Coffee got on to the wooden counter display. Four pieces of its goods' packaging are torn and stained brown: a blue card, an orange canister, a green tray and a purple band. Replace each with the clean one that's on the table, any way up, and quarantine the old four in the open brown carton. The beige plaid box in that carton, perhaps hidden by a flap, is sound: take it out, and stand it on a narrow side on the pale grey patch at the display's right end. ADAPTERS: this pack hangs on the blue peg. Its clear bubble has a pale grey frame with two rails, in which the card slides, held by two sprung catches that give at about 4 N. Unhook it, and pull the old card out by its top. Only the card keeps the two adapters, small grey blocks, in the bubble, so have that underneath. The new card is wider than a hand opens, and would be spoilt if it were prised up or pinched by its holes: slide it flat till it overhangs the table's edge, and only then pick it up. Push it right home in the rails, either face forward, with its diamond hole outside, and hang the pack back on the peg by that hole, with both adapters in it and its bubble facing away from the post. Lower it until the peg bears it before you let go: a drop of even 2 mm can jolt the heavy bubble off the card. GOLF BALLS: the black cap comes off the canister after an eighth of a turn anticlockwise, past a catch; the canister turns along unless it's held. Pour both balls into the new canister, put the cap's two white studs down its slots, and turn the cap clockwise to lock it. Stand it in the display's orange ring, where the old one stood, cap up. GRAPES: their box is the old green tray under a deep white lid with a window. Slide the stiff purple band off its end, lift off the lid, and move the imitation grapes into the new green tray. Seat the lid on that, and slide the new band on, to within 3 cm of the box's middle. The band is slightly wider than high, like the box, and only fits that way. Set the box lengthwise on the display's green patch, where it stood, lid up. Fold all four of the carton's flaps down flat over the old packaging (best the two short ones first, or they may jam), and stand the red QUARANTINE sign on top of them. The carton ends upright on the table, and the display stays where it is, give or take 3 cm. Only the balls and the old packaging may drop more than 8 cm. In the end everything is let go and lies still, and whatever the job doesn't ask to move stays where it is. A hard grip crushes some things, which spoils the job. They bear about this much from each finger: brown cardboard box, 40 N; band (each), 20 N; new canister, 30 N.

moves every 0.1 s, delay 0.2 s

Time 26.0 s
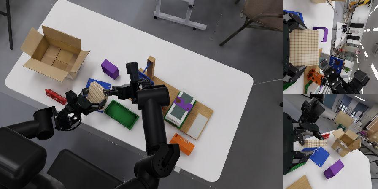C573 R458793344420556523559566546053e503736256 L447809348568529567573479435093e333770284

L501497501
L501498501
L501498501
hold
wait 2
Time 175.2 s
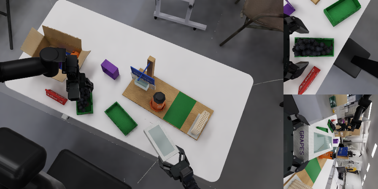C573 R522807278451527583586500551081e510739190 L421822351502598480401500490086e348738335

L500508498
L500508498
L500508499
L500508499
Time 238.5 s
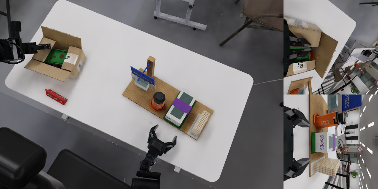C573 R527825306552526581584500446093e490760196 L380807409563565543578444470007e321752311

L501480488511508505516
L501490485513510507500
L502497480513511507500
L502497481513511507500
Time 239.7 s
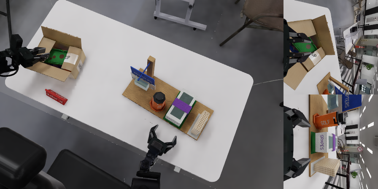C573 R527825306552526581584500446093e490760196 L382795393567556549562493422030e301745297

L502497481513511507500
L502496482513511507500
L502496481512511507500
L502495482513511507500
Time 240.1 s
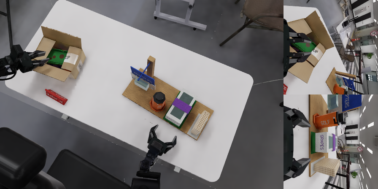C573 R527825306552526581584500446093e490760196 L383792386570552549549516414030e296740293

L502495482513511506500
L501496482513511506500
L501496483513511507500
L502495483513511507500
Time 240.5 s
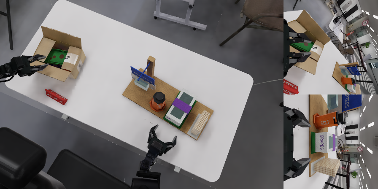C573 R527825306552526581584500446093e490760196 L384789379573549548532537413030e292736291

L503495483513511506500
L502495483513511506500
L502496483513510506500
L502496483513510506500
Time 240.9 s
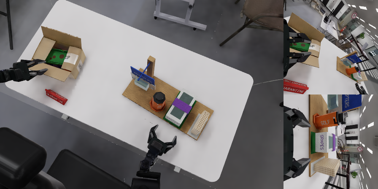C573 R527825306552526581584500446093e490760196 L385787373576546545513557419030e290731290

L502502482513511507500
L502508483513511507500
L502521484512510506500
L501530486511509505500e504507505
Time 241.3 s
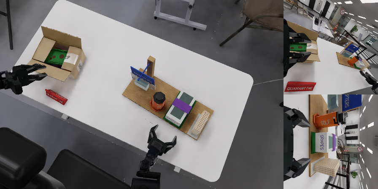C573 R527825306552526581584500446093e490760196 L386786366579545542495573432030e288728289

L501526489507507504500e505509503
L503520500504503502500
L505517507503502501500
L505515508503502501500
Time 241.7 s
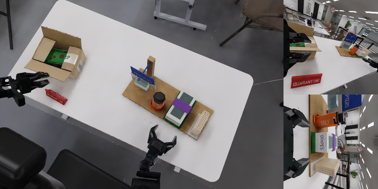C573 R527825306552526581584500446093e490760196 L387796361580545539482581444030e289730291

L504508506
L504505506
L503504507
L503504507
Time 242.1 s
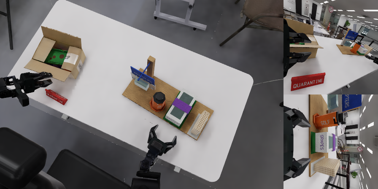C573 R527825306552526581584500446093e490760196 L388802364581545539480582447030e292734294

L503504506
L503504505
L502504506
L502504506
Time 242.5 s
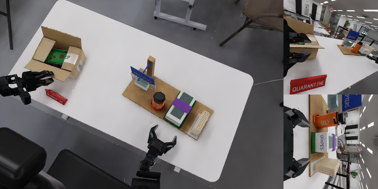C573 R527825306552526581584500446093e490760196 L389804366581544539480582447030e294736295

L502502503
hold
hold
hold
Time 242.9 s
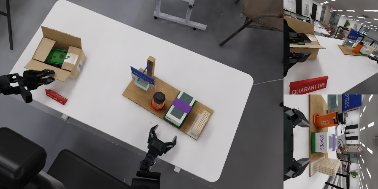C573 R527825306552526581584500446093e490760196 L390805368581544539480583447030e295738296

L501499502497500501492
L502498504494500502492
L502493506490500503484
L502491506485500505485
L503489508484500506489
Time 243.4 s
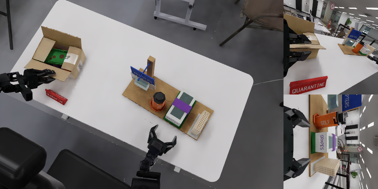C573 R527825306552526581584500446093e490760196 L390805369579549536478578441022e296738297

L503489508484500506495
L502492507484500506500
L502493508484501506500
L503493509483500506500
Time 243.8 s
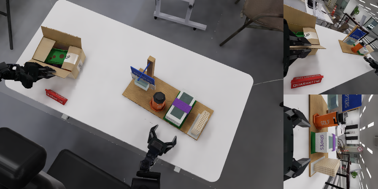C573 R527825306552526581584500446093e490760196 L391801371574563521472558424011e297735302

L504494510483499506500
L504494509484500506500
L504495510484500506500
L504495510483499506500
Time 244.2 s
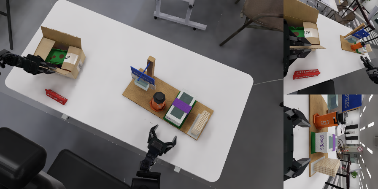C573 R527825306552526581584500446093e490760196 L392799373568573503467534412010e302737309

L505496511483499506500
L505497511483500506500
L505497511483500506500
L505497511484499506500
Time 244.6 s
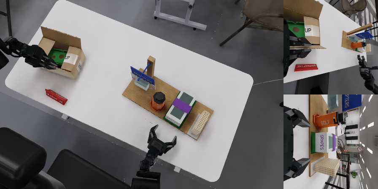C573 R527825306552526581584500446093e490760196 L393798376560578483465507407010e312740317

L506498511484499506500
L506499511483499506500
L506499512483499506500
L507495513484500505500
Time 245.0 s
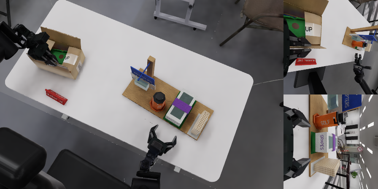C573 R527825306552526581584500446093e490760196 L394797379553577463466479408009e326741326

L507490514486500505500
L508479516493499502500e530476520
L508471517e513476515
L501482512
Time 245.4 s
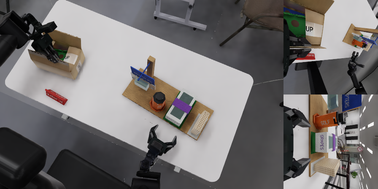C573 R527825306552526581584500446093e490760196 L396795383547570447468457416008e343737335

L500494504
hold
L500500500
hold
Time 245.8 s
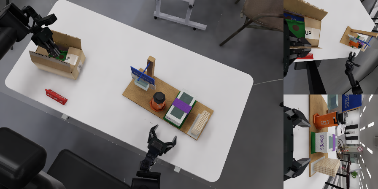C573 R527825306552526581584500446093e490760196 L397789387547571447469457415007e345732338

hold
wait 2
L498498487500499500500
L496496474500497500500
L494510483502499501500
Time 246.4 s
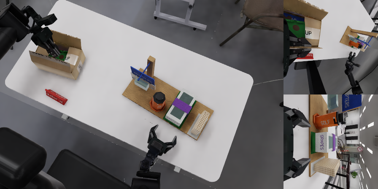C573 R527825306552526581584500446093e490760196 L398788385548570447470457415007e343733337

L497524497503501501500
L503527509510500500500e501501500
L505526515516500500500e496500499
L499514510510501501500
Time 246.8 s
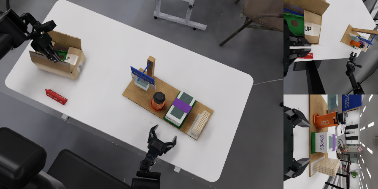C573 R527825306552526581584500446093e490760196 L397794382549573452471462412007e336735334

L500513505509501500500
L501518507513501500500
L500516504511501500500
L500511505507501500500
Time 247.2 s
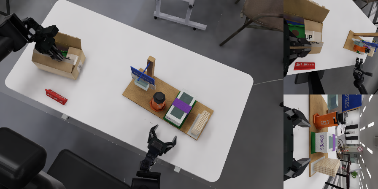C573 R527825306552526581584500446093e490760196 L399801387549580465469479407007e334736333

L500508507505501500500
L501506508504500500500
L502505507503500500500
L502505507503500500500
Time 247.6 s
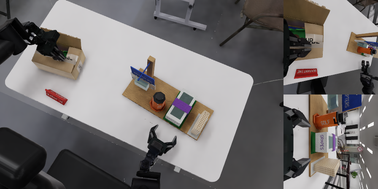C573 R527825306552526581584500446093e490760196 L399805389549583473468488406007e333737332

L502505507503500500500
L501505506503499501500
L500506505503499501500
L499505502
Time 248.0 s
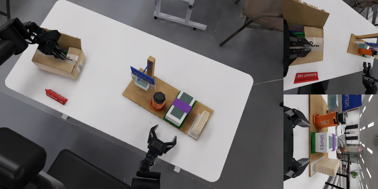C573 R527825306552526581584500446093e490760196 L400806392549584476468493406006e335738332

L499505500
L498505500
L498505500
L498504500
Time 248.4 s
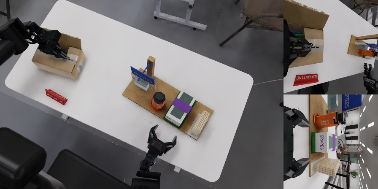C573 R527825306552526581584500446093e490760196 L401806393549584478468494406006e335737333

L498504500
L498505500
L498505500
L501486507502500504530
L503468515505500507531
L510456529509500509520
L512457537511500511505
L516467536511500510500
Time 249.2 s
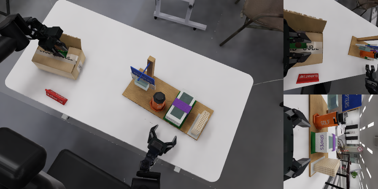C573 R527825306552526581584500446093e490760196 L401799397543589482469496405033e337734335

L514478534510500510500
L510487525507500508500
L507502514504500504500
L502515508502499502500
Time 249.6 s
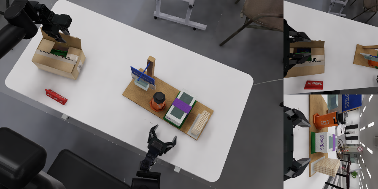C573 R527825306552526581584500446093e490760196 L407788411528596496468505405035e348727340

L500519505
L500513503501500501500
L500510502
L500510501
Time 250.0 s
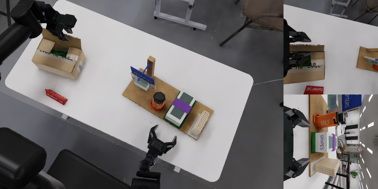C573 R527825306552526581584500446093e490760196 L407793414526597498468507405035e354727341

L499510500
L499509501
L499508501
L499508501
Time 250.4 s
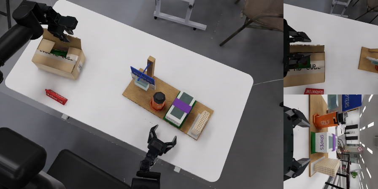C573 R527825306552526581584500446093e490760196 L408796414526597499468507405035e356727340

L500507501
L500505501
hold
hold
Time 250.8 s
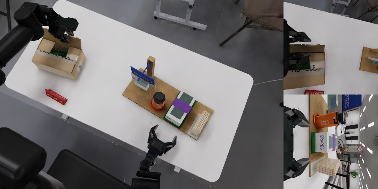C573 R527825306552526581584500446093e490760196 L408799414526597498468507405035e358728340

hold
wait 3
L499498498499500500492
L498497495499500501492
L497497494500500500484
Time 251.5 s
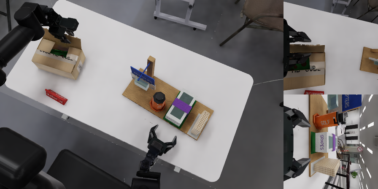C573 R527825306552526581584500446093e490760196 L408799414525597498468507405034e357728340

L498498493501500499484
L497499493508500497485
L497500492514500495490
L494503488515500495495
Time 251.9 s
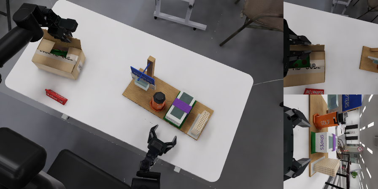C573 R527825306552526581584500446093e490760196 L407798413526596502469510406016e351730339

L494505487516501495500
L495506487516501495500
L494506487515500495500
L494507487515500495500
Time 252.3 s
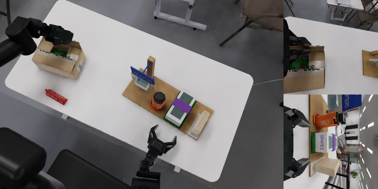C573 R527825306552526581584500446093e490760196 L407797410535590525471536411011e333735333

L495508488516500496500
L494504486514500496500
L493499483512501496500
L494499489506500499500
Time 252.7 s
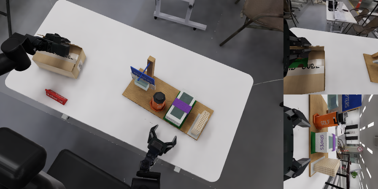C573 R527825306552526581584500446093e490760196 L405798407541578547475559423009e322738326

L494493486
L495481483
L500500500
L500500500
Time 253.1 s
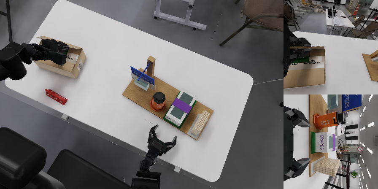C573 R527825306552526581584500446093e490760196 L403794400543573553476565428007e315737322

L498498496
L499495497
hold
hold
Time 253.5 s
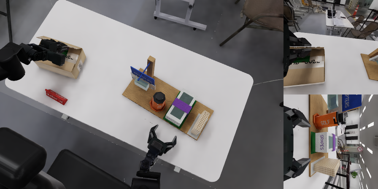C573 R527825306552526581584500446093e490760196 L403793401543573553476566428007e314736322

hold
L499494505
L499488510
L502491518
L504500521
L502512506498500499500
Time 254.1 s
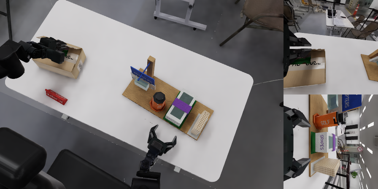C573 R527825306552526581584500446093e490760196 L403791403543574552476565428007e315735323

L497518491496501499500
L495522487495501499500
L494519490495501499500
L496516491496502500500
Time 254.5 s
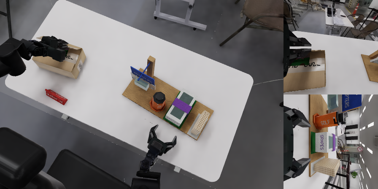C573 R527825306552526581584500446093e490760196 L404796404544575549476563426007e317737323

L497509496
L498509497498500500500
L498510497497501499500
L499510497497501499500
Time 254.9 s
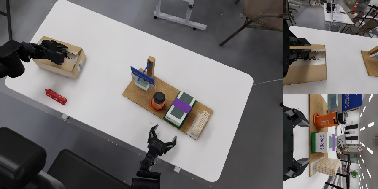C573 R527825306552526581584500446093e490760196 L402801401546577545475560424007e316737322

L498509498497501500500
L499508497497501500500
L499508498497501499500
L500508498
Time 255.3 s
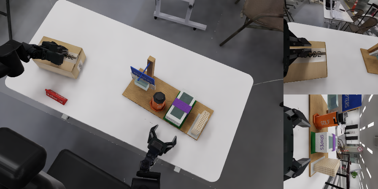C573 R527825306552526581584500446093e490760196 L402804400547578541474557422007e316738322

L500505498
L500503498
L500502499
L500502499
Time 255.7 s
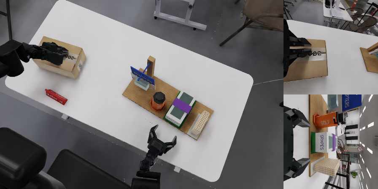C573 R527825306552526581584500446093e490760196 L402806400548578540474556421007e316738322

L500502499
L500502499
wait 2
L497488493496501499527
L493475487493503498527
L486478481491505497518
L481489475488506496505
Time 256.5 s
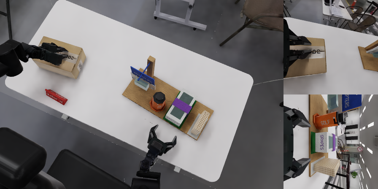C573 R527825306552526581584500446093e490760196 L401804397549580535474552419022e315737322

L485497484493504499500
L485498485493504499500
L485498474488506496500
L485498486492503498500
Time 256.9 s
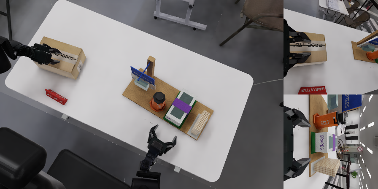C573 R527825306552526581584500446093e490760196 L396800388555581519469541414033e308730320

L485502486492503498500
L484503476488506496500
L485504485493504499500
L486507485493503498500
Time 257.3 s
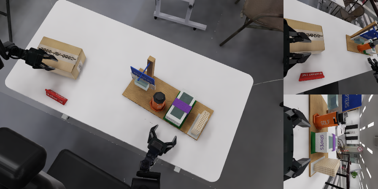C573 R527825306552526581584500446093e490760196 L391800379560580502464529411033e304727319

L485509476489505496500
L485510483491504499500
L487511484492504499500
L488510482491504497500
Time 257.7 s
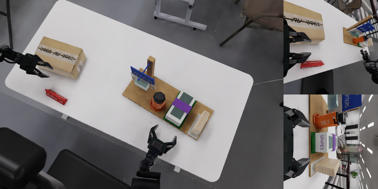C573 R527825306552526581584500446093e490760196 L385804370562577487459518410033e303727317

L487513482491504497500
L493507491495502498500
L494506493496501499500
L494504491496502499500
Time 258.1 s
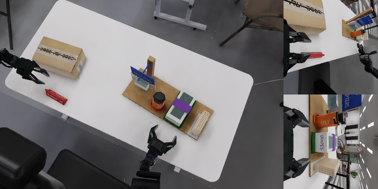C573 R527825306552526581584500446093e490760196 L380808363564573474454508411033e303730316

L494506491496502499500
L496504493496502499500e502509496
L496503495497501499500
L497502496498501499500
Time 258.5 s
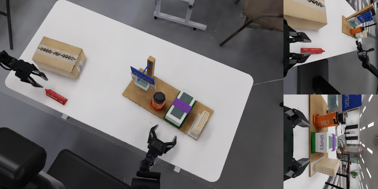C573 R527825306552526581584500446093e490760196 L377810359564570468452504412033e304732316

L496502496498501499500
L498502496498501499500
L497503496498501499500
hold
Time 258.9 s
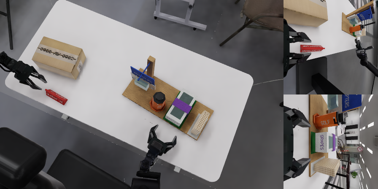C573 R527825306552526581584500446093e490760196 L376812357564568464450501413033e305734315

hold
L501498501
L501498501
L500498501
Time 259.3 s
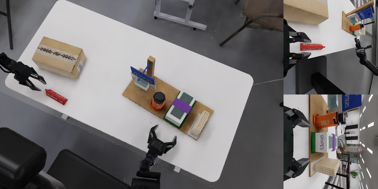C573 R527825306552526581584500446093e490760196 L375812356564567463450500413033e305735315

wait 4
L508509495
L514517491
L515517489
L512514492
L510512494
L509510494
